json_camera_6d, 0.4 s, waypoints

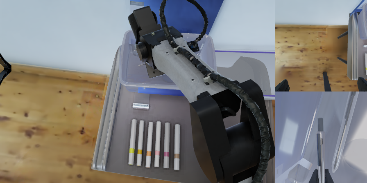R 60 -93 751, 13 -2 99, 26 96 -2, 11. L -274 -43 432, 6 -11 99, 100 8 -5, 93. Camera 704, 0 -36 -93
{"right": {"position": [0.060, -0.093, 0.751], "rotation": [0.957, -0.262, -0.127, 0.262, 0.965, -0.018], "gripper": 0.011}, "left": {"position": [-0.274, -0.043, 0.432], "rotation": [0.073, -0.991, -0.117, 0.996, 0.079, -0.047], "gripper": 0.093}}

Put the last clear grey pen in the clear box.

{"right": {"position": [0.059, -0.102, 0.720], "rotation": [0.955, -0.272, -0.119, 0.274, 0.962, 0.006], "gripper": 0.024}, "left": {"position": [-0.274, -0.043, 0.432], "rotation": [0.073, -0.990, -0.117, 0.996, 0.079, -0.047], "gripper": 0.093}}
